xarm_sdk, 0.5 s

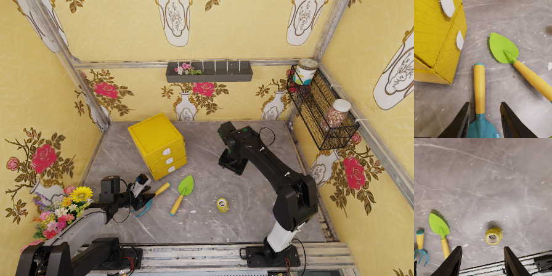R 297 -156 170, 11 7 -99, -48 -87 -11, 50. L 247 199 73, 52 -63 -58, -77 -64 0, 38. Camera -131 -62 885, 65 0 -76, -1 -100 -2
right.set_servo_cartesian([297.0, -155.8, 170.4, -173.5, -3.8, -29.5])
right.set_gripper_position(472)
left.set_servo_cartesian([246.7, 198.8, 72.5, -180.0, -54.2, -50.6])
left.set_gripper_position(363)

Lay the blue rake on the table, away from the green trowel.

right.set_servo_cartesian([296.9, -155.8, 170.5, -173.5, -3.8, -29.5])
right.set_gripper_position(471)
left.set_servo_cartesian([247.0, 202.6, 86.1, -179.4, -54.0, -50.7])
left.set_gripper_position(368)
